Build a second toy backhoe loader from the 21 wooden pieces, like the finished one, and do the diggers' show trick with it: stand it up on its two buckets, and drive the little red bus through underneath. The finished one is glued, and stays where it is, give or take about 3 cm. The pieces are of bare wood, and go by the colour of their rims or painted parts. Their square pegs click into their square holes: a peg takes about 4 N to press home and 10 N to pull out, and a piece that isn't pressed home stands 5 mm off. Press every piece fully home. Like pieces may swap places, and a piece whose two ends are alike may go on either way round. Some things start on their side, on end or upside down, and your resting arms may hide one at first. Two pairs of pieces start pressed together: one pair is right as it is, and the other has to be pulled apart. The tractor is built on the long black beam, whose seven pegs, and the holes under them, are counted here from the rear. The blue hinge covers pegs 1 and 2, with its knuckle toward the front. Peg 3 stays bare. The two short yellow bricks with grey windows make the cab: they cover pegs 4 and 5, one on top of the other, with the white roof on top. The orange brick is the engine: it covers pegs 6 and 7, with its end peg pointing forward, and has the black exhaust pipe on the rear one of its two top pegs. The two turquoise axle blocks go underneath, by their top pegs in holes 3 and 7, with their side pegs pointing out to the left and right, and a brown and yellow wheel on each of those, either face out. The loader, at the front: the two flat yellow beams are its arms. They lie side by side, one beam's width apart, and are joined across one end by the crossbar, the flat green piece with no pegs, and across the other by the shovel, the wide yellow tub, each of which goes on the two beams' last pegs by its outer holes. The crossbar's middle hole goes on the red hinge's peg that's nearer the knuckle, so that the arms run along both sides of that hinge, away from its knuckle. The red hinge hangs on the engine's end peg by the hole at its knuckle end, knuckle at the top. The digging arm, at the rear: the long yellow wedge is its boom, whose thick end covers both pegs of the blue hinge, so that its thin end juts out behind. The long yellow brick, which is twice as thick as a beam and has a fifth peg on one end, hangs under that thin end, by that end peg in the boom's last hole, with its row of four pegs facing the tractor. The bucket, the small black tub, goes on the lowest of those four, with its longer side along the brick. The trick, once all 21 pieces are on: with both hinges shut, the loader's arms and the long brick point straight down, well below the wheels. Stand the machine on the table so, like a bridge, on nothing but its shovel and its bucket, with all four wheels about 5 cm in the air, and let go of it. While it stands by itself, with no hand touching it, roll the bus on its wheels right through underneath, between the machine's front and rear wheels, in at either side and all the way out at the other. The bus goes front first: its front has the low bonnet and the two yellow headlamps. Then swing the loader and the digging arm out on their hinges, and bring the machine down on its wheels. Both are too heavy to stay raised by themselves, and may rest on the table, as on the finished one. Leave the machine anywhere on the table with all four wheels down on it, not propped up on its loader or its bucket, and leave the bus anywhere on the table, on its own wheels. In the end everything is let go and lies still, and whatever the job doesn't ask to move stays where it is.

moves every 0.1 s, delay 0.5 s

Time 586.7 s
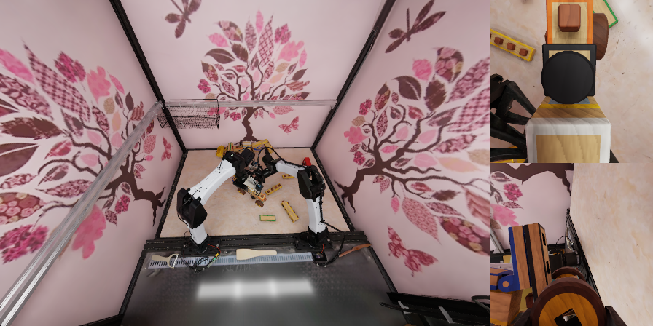C551 R503686365413524456522597510051 L504670345531595496440516421031

R501498501
R501498501
R501498501
R501498501
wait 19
R499500498499500498490
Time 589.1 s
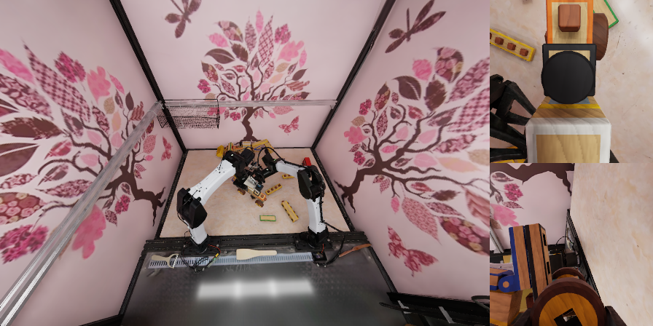C551 R503685365413524456521597511051 L504670345531595496440516421031

R499500497497500496490
R499501498497500497490
R500501499497500497490
R499501500498500497490
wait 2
R498500502
R498500502
